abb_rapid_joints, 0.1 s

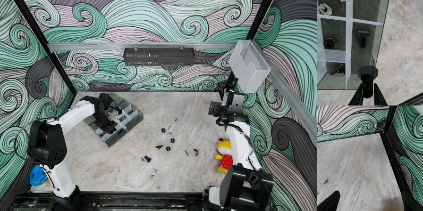R joints -14 78 66 -27 -3 -2, 400 -400 245, 76 -15 -64, -20 -98 0, 92. L joints -15 109 86 -67 6 18, 341 196 106, -2 -12 -99, -56 -82 11, 15. Camera -109 -85 866, 64 1 -76, 1 -100 -1
T_ROB_R: MoveAbsJ [-14.3,78.3,65.8,-26.7,-2.5,-1.8], vmax, fine, tool0;
T_ROB_R: g_MoveTo 91.6;
T_ROB_L: MoveAbsJ [-14.8,108.7,86.3,-67.0,6.1,18.3], vmax, fine, tool0;
T_ROB_L: g_MoveTo 15.3;

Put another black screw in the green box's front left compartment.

T_ROB_L: MoveAbsJ [-13.8,109.9,87.5,-65.6,9.3,22.2], vmax, fine, tool0;
T_ROB_L: g_MoveTo 0.0;
